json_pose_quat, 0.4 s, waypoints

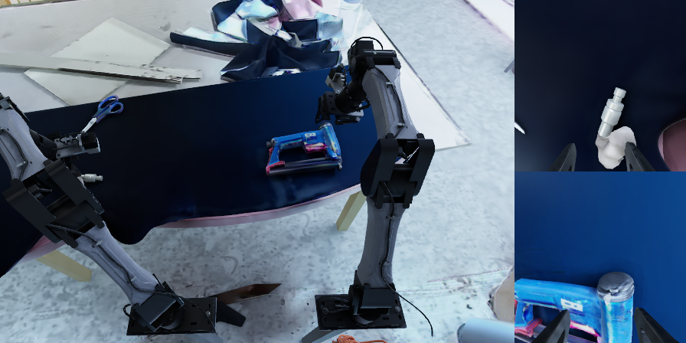R 474 -190 167, 21 28 -94, 13 -96 -26, 61. L 343 490 158, 23 -16 -96, -94 -30 -17, 46. Camera -118 22 831, 54 -1 -84, -2 -100 0
{"right": {"position": [0.474, -0.190, 0.167], "rotation": [0.138, -0.982, -0.048, -0.116], "gripper": 0.061}, "left": {"position": [0.343, 0.490, 0.158], "rotation": [0.004, -0.795, 0.590, -0.141], "gripper": 0.046}}

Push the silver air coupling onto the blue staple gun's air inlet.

{"right": {"position": [0.475, -0.202, 0.181], "rotation": [0.123, -0.983, -0.034, -0.132], "gripper": 0.062}, "left": {"position": [0.339, 0.487, 0.155], "rotation": [-0.016, -0.794, 0.591, -0.139], "gripper": 0.045}}
